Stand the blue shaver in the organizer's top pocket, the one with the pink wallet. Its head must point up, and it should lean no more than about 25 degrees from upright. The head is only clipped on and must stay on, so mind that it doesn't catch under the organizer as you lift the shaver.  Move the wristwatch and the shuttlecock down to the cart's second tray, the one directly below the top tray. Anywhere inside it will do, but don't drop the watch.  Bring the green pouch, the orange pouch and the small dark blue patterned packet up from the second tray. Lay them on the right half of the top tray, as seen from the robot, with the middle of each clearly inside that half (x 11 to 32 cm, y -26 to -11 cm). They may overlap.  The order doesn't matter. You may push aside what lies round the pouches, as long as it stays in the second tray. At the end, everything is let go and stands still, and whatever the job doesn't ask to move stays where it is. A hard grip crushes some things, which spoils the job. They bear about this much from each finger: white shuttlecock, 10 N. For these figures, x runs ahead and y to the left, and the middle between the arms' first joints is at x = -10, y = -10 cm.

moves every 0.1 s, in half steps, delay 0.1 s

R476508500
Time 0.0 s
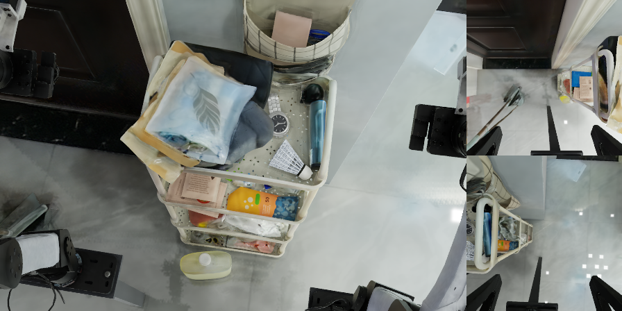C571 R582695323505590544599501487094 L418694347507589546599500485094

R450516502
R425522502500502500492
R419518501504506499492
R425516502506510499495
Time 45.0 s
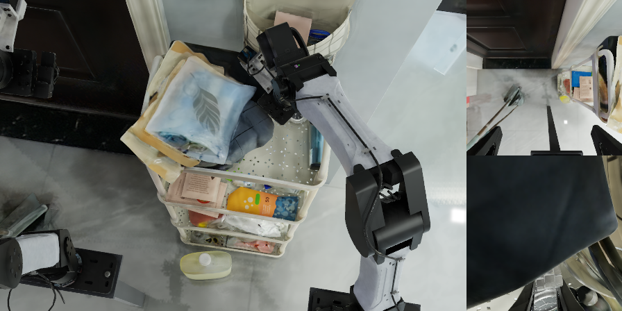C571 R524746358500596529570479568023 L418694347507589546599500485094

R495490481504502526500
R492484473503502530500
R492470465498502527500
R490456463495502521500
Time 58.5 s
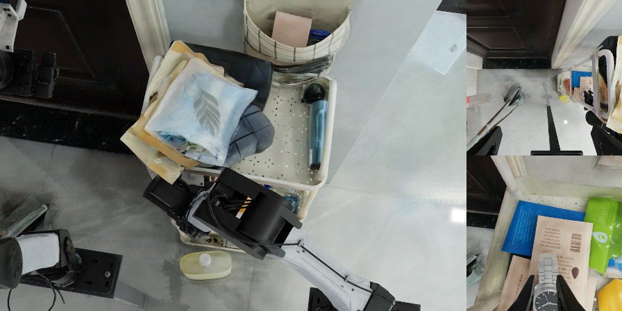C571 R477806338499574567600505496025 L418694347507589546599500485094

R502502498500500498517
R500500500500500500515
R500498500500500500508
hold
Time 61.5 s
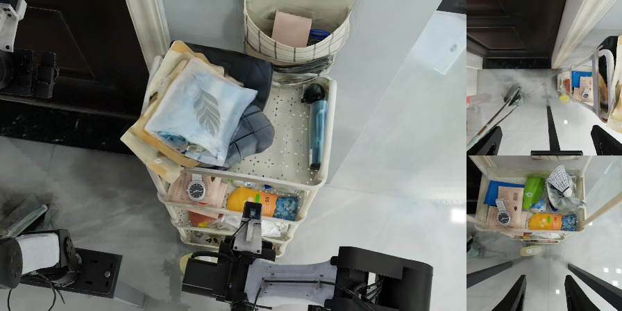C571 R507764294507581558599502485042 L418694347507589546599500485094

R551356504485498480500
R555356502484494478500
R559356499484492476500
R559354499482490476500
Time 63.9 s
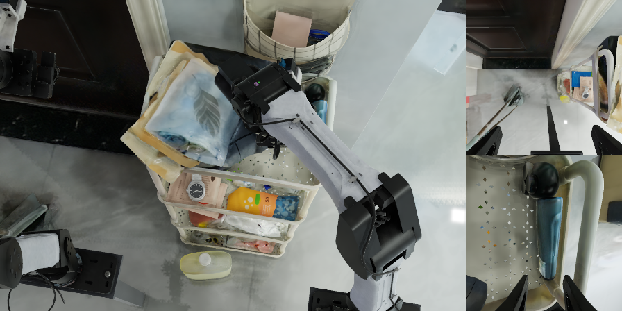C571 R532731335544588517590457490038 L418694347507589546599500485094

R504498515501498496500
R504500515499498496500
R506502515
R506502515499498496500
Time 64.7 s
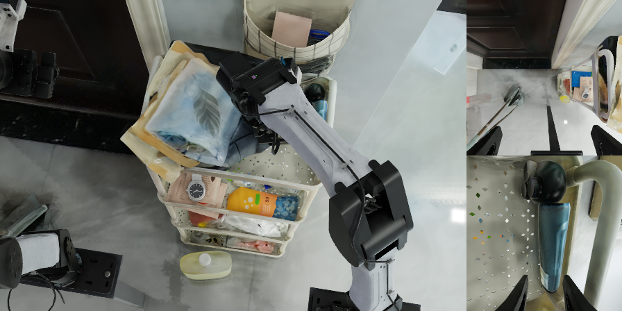C571 R533735337546588513589455491038 L418694347507589546599500485094

R502486510
R502484510
R502484510
R503486508
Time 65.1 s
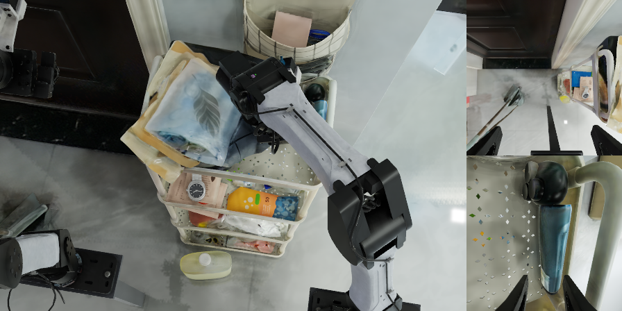C571 R533735338546588513589455491038 L418694347507589546599500485094

R505492503
R504494499
R504496497
R504496497
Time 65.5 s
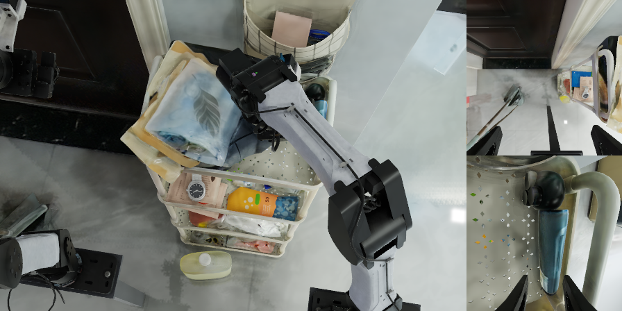C571 R533734339546587515589455491038 L418694347507589546599500485094

R502498498
hold
hold
hold
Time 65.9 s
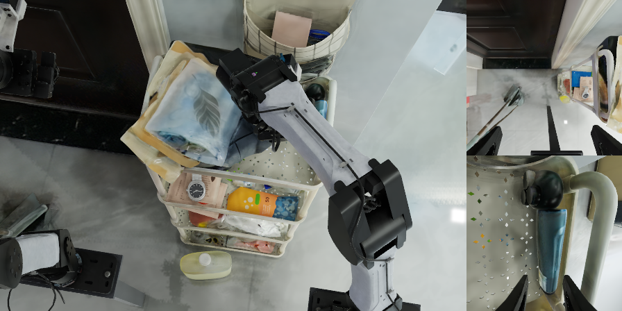C571 R533734339547587515588454492038 L418694347507589546599500485094

R510512498496504499500
R522526499491506497500
R528536500488508498500
R528546498484506499500
R521548495484504499500
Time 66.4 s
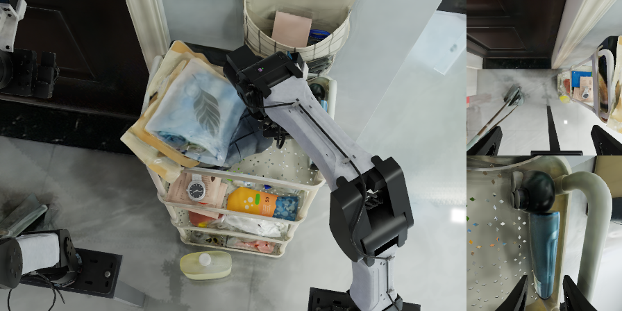C571 R537735339548587511588453489038 L418694347507589546599500485094

R513546492486502500500
R513542492486504500500
R515542492486504500500
R515540492488504500500
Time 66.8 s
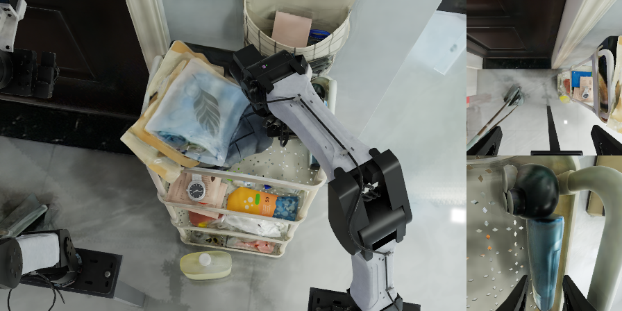C571 R538739340548587508588453490038 L418694347507589546599500485094

R513538490488504502500
R510530488490502502500
R510526488490502500500
R510522486492502499495
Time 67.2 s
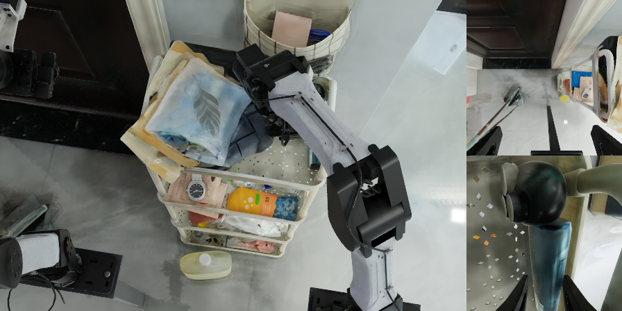C571 R539742341547588506588454490038 L418694347507589546599500485094

R510520486491502497495
R508520487491502497492
R506518489492502499492
R504516489494502499492
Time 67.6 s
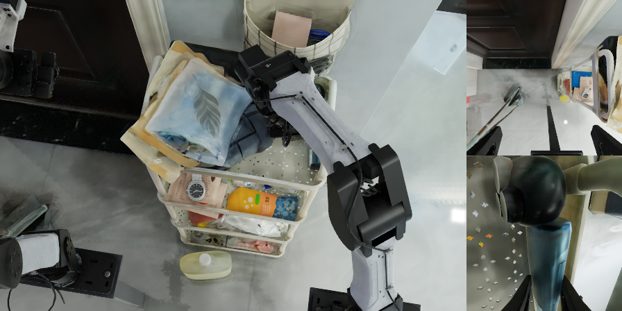C571 R540743340547588505588453490030 L418694347507589546599500485094

R501514492494500501492
R501514492494500501495
R501514492494500501495
R496514490495502509506
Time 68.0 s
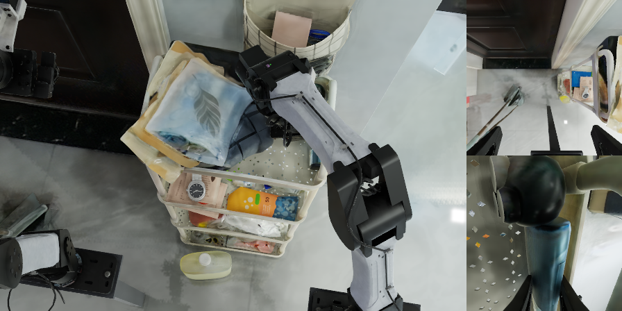C571 R540743340548588505588453490029 L418694347507589546599500485094

R492512487497502517500
R483512484496504529500
R475510482498506541500
R465510473496506549500
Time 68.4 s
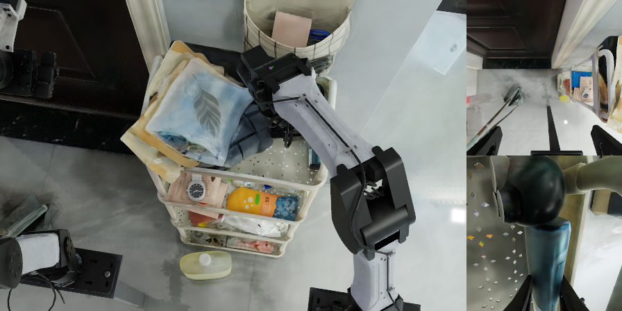C571 R539743340544590507590457489029 L418694347507589546599500485094

R458510466494506554500
R455510460492504554500
R451510457492502554500
R453510457491500548500
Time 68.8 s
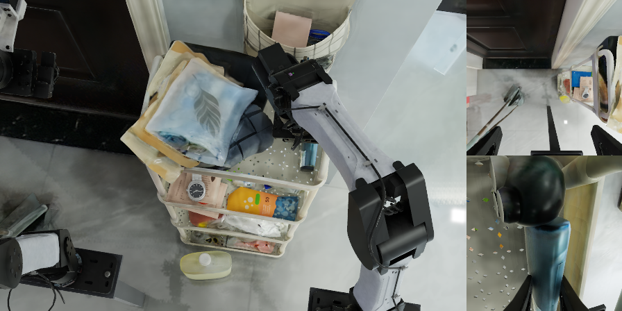C571 R536743339524597509596477484029 L418694347507589546599500485094

R455508460490500540500
R500500500500500500500
R500500500
hold
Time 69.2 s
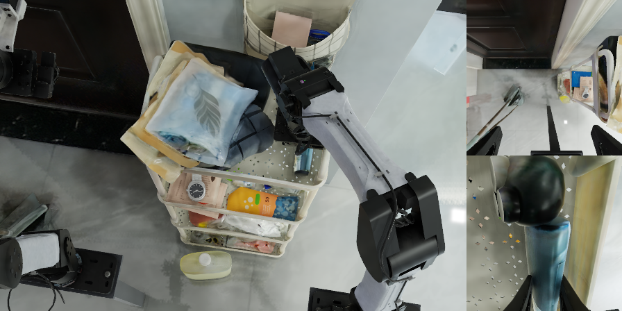C571 R534743337515598510598487483029 L418694347507589546599500485094

hold
R497496496498498498500
R495492493495496497500
R494492487493496497500
R493492479491498495500
R492496475491498495500
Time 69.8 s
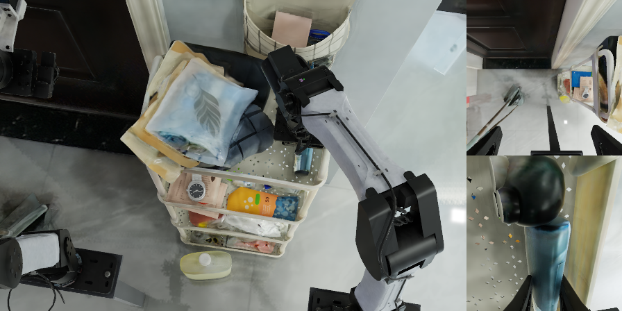C571 R535743337515598509598486483029 L418694347507589546599500485094

R490500473491498493500
R490500477491500497500
R491500481492500499500
R491498483492500501514
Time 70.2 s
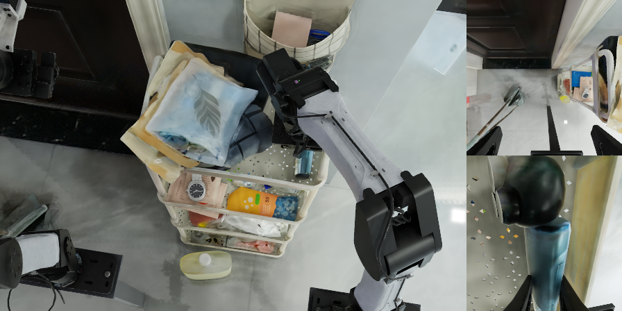C571 R534743335518598508597483484029 L418694347507589546599500485094

R491498483492500501510
R492498485494500501506
R496494490
R497492494
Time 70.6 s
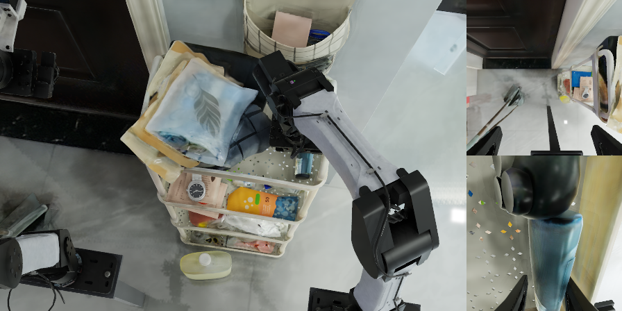C571 R533744334518598504597483485039 L418694347507589546599500485094

R499492496
R496480501503502506500
R494468503504502512500
R490458512507500519500
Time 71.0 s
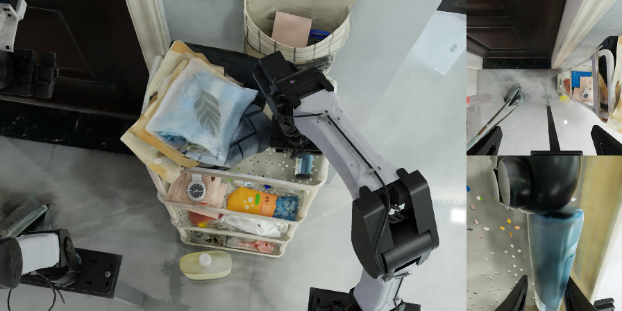C571 R533744333518598502597483485039 L418694347507589546599500485094

R484452525512500524500
R483456533518500525500
R483462535520498523500
R481470533520496521500
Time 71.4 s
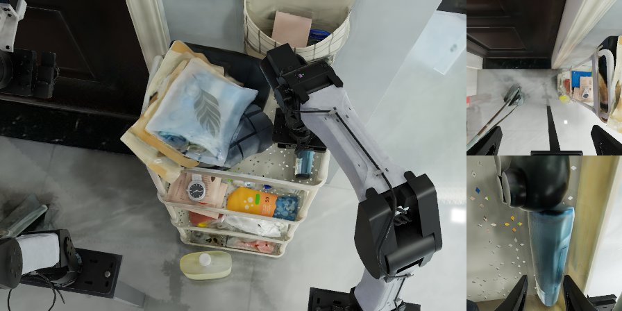C571 R533740333512599501598489483039 L418694347507589546599500485094

R483476533519496517500
R483478531519496515500
R485478531518496513500
R484478529518496511500
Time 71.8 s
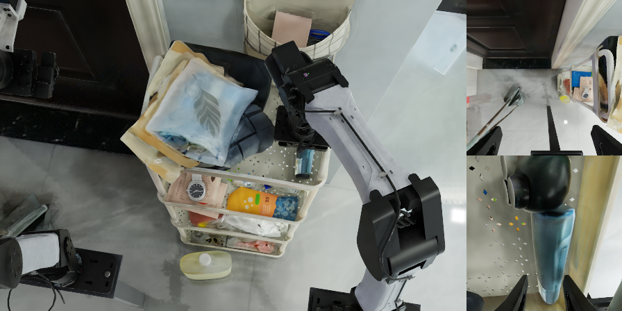C571 R533740333508600502598492483039 L418694347507589546599500485094

R486478528518498511500
R486478528518498511500
R488480526516498510500
R491488520511498506500
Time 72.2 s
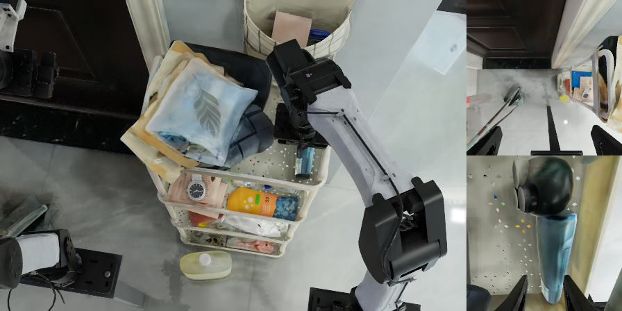C571 R532738335505600506599496484039 L418694347507589546599500485094

R494496511507498503500
R495500507
hold
hold
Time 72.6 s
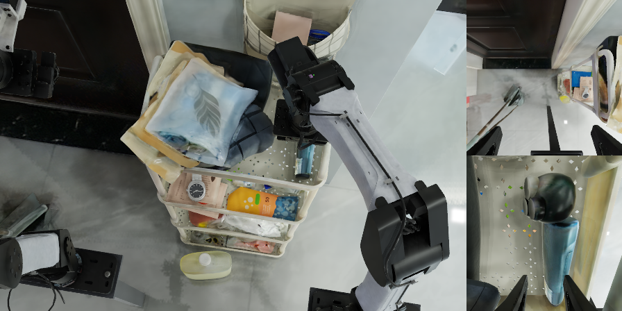C571 R531737337503599510599498485039 L418694347507589546599500485094

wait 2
R504502499498500490500
R510506500497500482500
R517510505497502470500
R523518505494502459500
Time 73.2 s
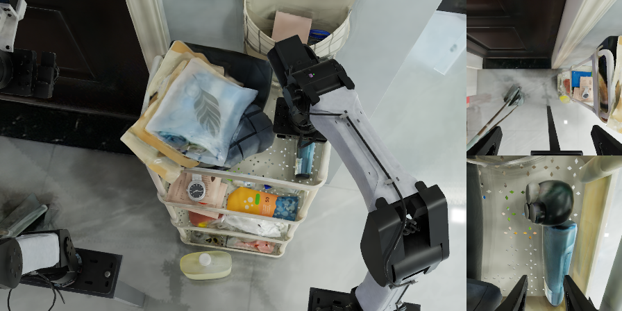C571 R531736338505599512599497485039 L418694347507589546599500485094

R524532500490504461500
R528538498489504467500
R530538497488506476500
R526538498489504481500
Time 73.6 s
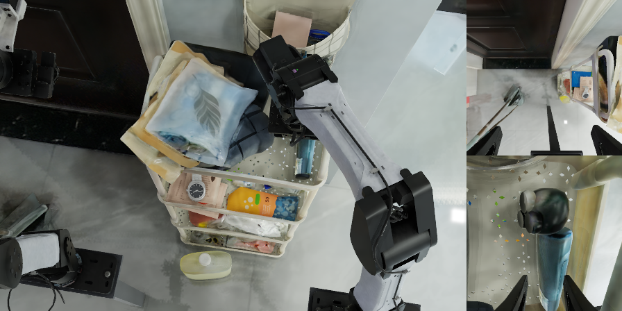C571 R532738339517598510598484485039 L418694347507589546599500485094

R522542499490504485500
R520542499490504487500
R514540498491504495500
R510540496494504503500
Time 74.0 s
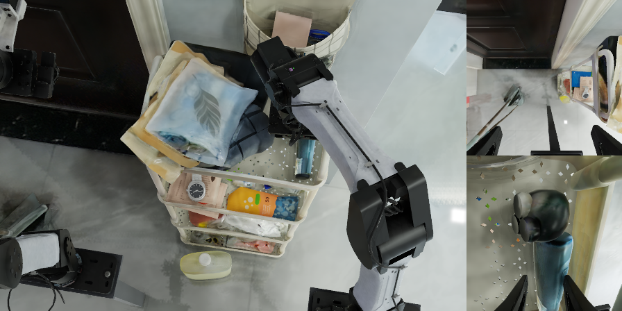C571 R533740340520598509597481485039 L418694347507589546599500485094

R505542495493502507500
R497540494494502513500
R495526497496500511500
R497520496497500507500
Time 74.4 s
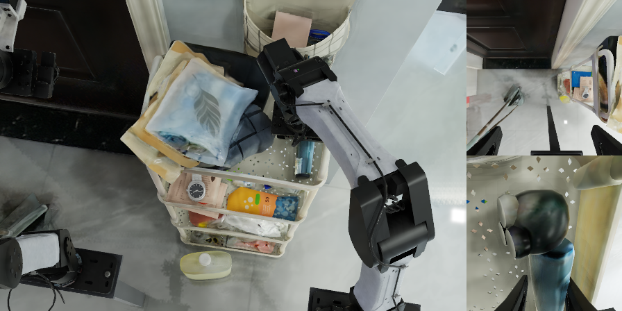C571 R534744340517598507598485484039 L418694347507589546599500485094

R499514494496500503492
R501512492496500501492
R503512491496500501484
R502512490496500501484
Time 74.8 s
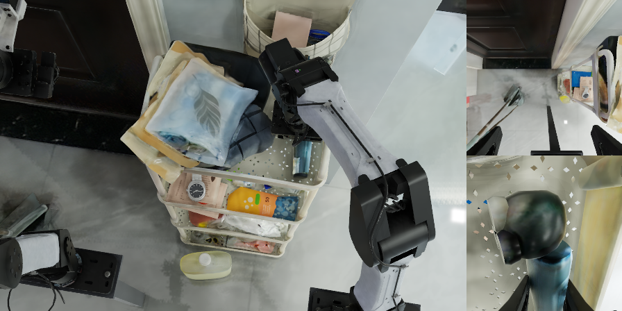C571 R534745340515599507598486484034 L418694347507589546599500485094

R502512490496500501492
R503512491496502499492
R501504494504502497492
R501496492512502496490
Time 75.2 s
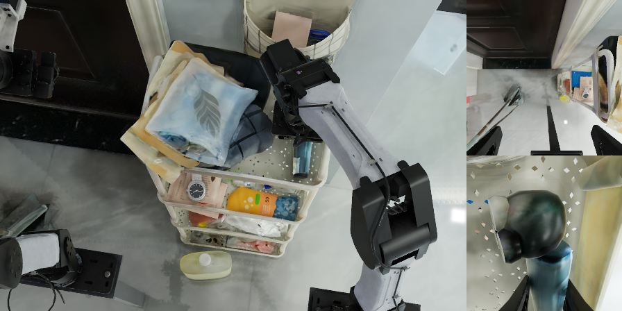C571 R534745340514599508598487485034 L418694347507589546599500485094

R500482490525502494490
R502468490537502490490
R503450491547502491490
R504434499555502491490
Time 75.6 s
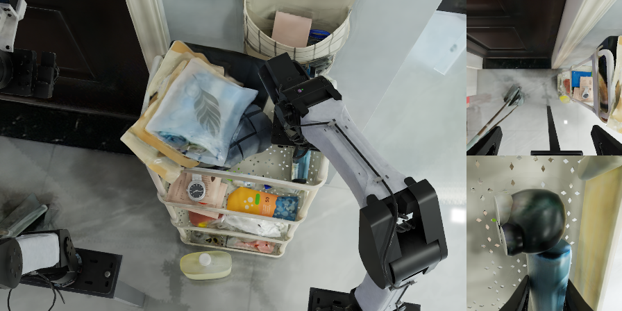C571 R533744337514598517598489485034 L418694347507589546599500485094

R505420509562504494490
R506412511562504496490
R501400508558504497490
R501392504552502498490
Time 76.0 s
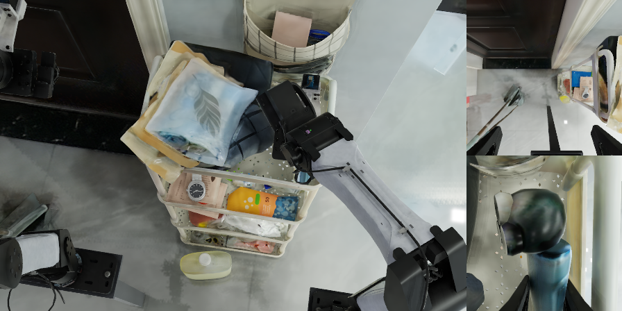C571 R533736334514590541598492484034 L418694347507589546599500485094

R499380506548502499490
R502370510548502499490
R494362527550500498490
R484348541555496500490
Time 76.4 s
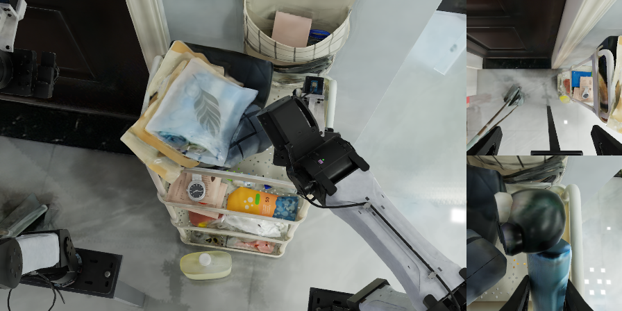C571 R532723332512581557599495486034 L418694347507589546599500485094

R475340559561490501490
R468338570565488500490
R477370558553492500490
R471362561555492502490
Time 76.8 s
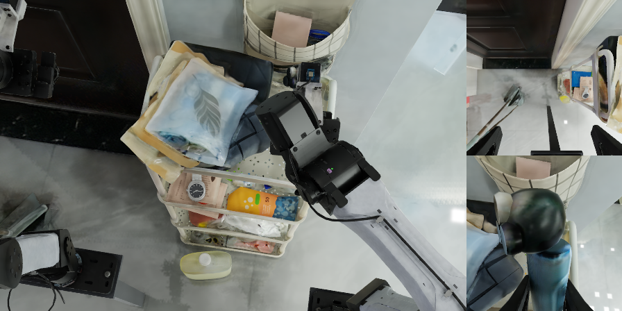C571 R528708337508569572600497492034 L418694347507589546599500485094

R467352564559490503490
R472368553551492504490
R468360566556492507490
R463356575560490507490
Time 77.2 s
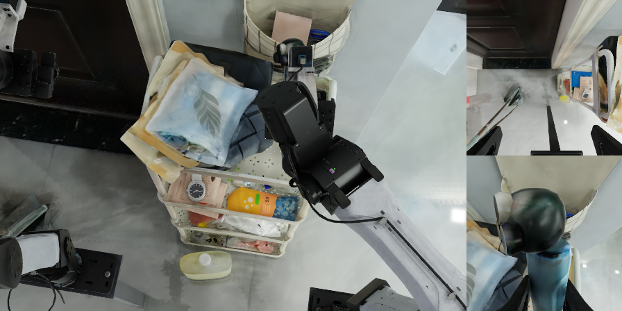C571 R524698343503557582600496499034 L418694347507589546599500485094

R470372565552494506490
R467378574552494508490
R472384581552494508490
R475388583550494510490
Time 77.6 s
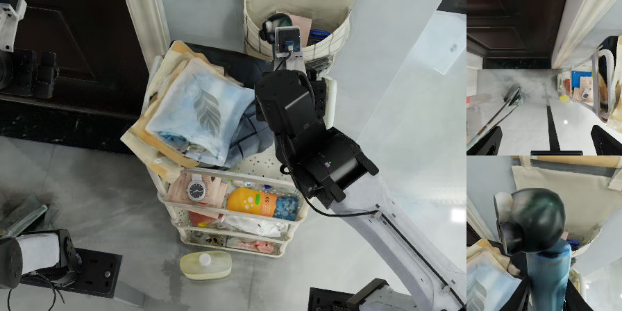C571 R519690351498544590600494506034 L418694347507589546599500485094

R472390581550492510490
R471388573548492511490
R472386567549492513490
R477388558547494513490
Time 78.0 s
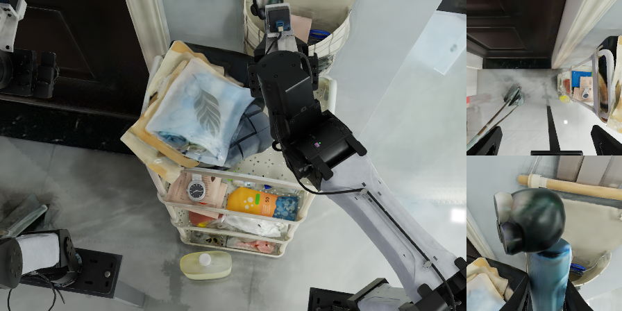C571 R516687361494535594599491509034 L418694347507589546599500485094

R481392546543496514490
R484394539539496514490
R487398534537498514490
R491400532535498515490
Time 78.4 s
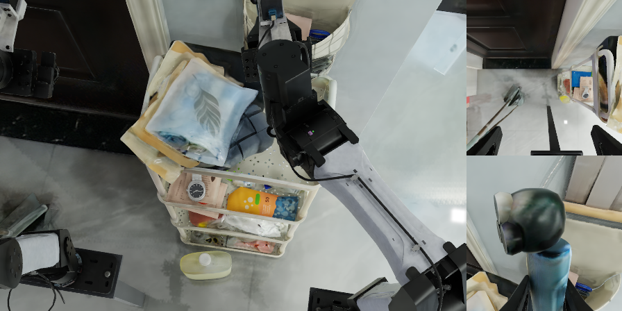C571 R514684367491527596599490512034 L418694347507589546599500485094

R492406530532500513490
R490408528532500513490
R490408528532500513490
R494410523530500513490
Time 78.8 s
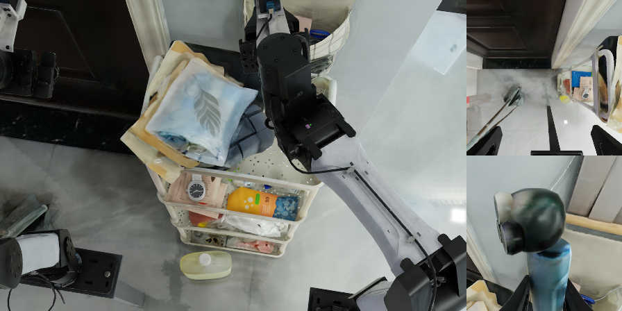C571 R512683370490524597599489513034 L418694347507589546599500485094

R497412517528500514490
R500414512526502514490
R500414510526502514490
R500416510526502514490
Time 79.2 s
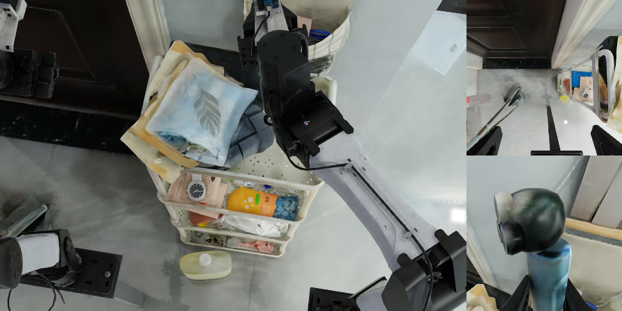C571 R512682371489522597598489514034 L418694347507589546599500485094

R500416510526502514490
R501424508525502514490
R501444506518502511490
R503470504511502506490
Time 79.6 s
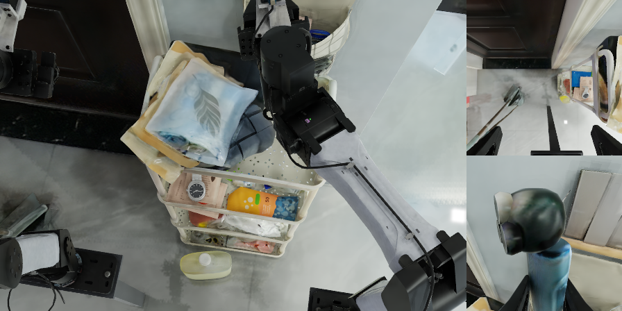C571 R512674372488514598599492513034 L418694347507589546599500485094

R502490502
hold
R502506502
R502508500
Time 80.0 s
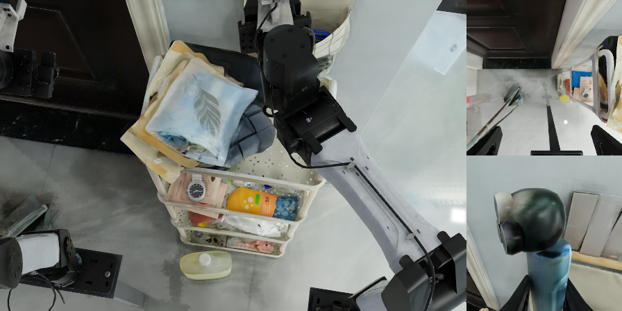C571 R512671373488509599599494513034 L418694347507589546599500485094

R502510500
R500508500
R500510500
R500508500
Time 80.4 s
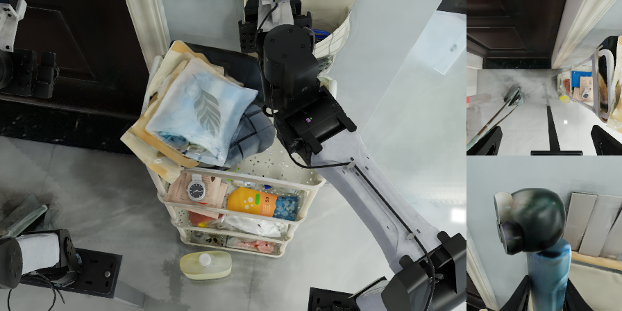C571 R512671373489509599599494512034 L418694347507589546599500485094

R500508500
R500508500
R498508500
R496516515500500500490
R495524531504498499490
R492532542508498501490
R491534546512498502490
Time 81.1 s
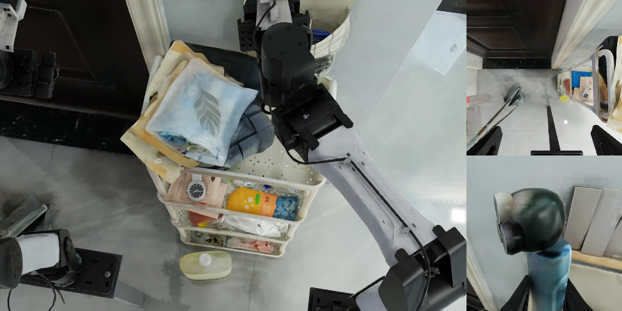C571 R512672374489509599599494511034 L418694347507589546599500485094

R489536532512496502490
R487532518513494504490
R489530508511494504490
R493528505509494505490
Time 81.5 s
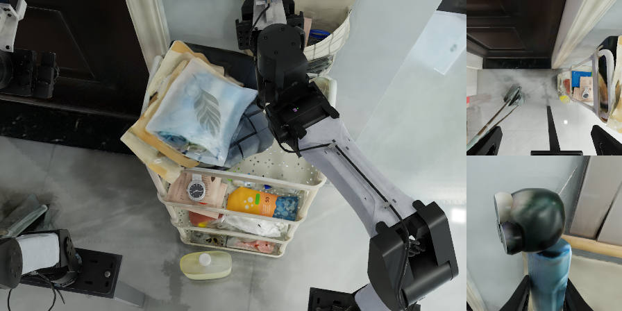C571 R512683381491508599599492510034 L418694347507589546599500485094

R493528505507496505490
R495532505507496505490
R495532505505496503490
R495532505503496504490
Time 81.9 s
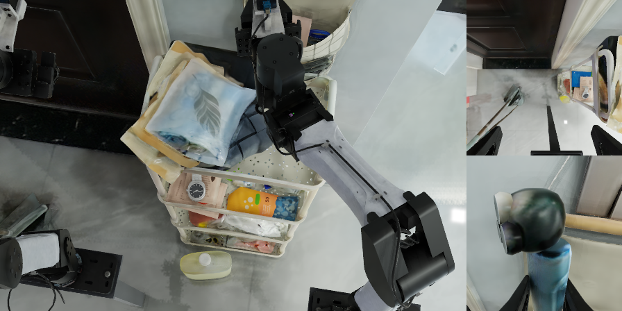C571 R511689382491507599599492510034 L418694347507589546599500485094

R494518503503496504490
R494514501503496504490
R494514501503496504490
R496518501503496504490
